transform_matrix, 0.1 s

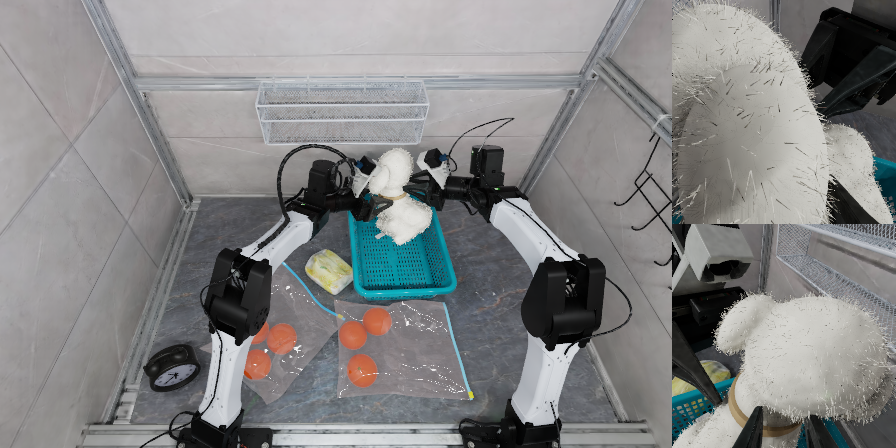R 524 -120 279, 44 85 -29, 90 -40 19, 31. L 515 -51 249, 37 -90 -24, -92 -39 4, 66. Camera -116 66 889, 64 0 -77, 0 -100 0
right matrix: -0.046 0.896 0.441 0.524 0.345 -0.400 0.849 -0.120 0.937 0.191 -0.291 0.279; gripper: 0.031
left matrix: 0.124 -0.921 0.368 0.515 -0.204 -0.387 -0.899 -0.051 0.971 0.036 -0.236 0.249; gripper: 0.066

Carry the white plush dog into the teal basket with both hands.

right matrix: -0.046 0.894 0.445 0.529 0.347 -0.404 0.847 -0.119 0.937 0.193 -0.292 0.239; gripper: 0.030
left matrix: 0.110 -0.922 0.372 0.521 -0.198 -0.387 -0.901 -0.047 0.974 0.025 -0.225 0.215; gripper: 0.065
